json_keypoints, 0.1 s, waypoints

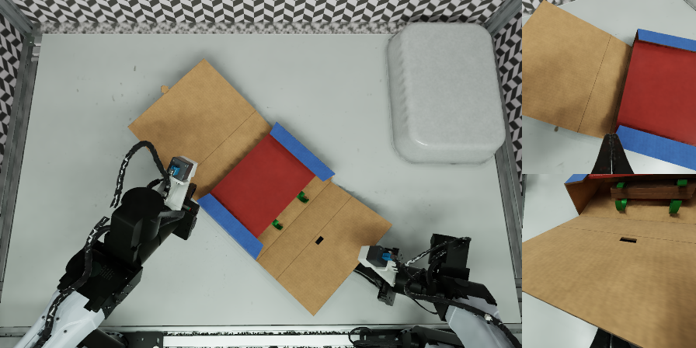R 161 -194 28, 25 80 -54, 90 -40 -18, 0. L 306 133 145, 65 -36 -66, -48 -88 1, 0. Camera 155 7 851, 25 -1 -97, -1 -100 1
{"right": {"points": [131.2, -290.6, 92.6, 152.2, -190.1, 29.8, 170.2, -198.1, 26.2]}, "left": {"points": [227.7, 176.3, 224.3, 301.3, 124.0, 144.8, 310.9, 141.6, 144.5]}}

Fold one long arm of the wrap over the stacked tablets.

{"right": {"points": [148.4, -280.1, 122.2, 172.5, -179.9, 60.0, 190.1, -188.6, 56.0]}, "left": {"points": [227.6, 177.0, 223.9, 301.3, 124.0, 144.8, 310.9, 141.5, 144.5]}}
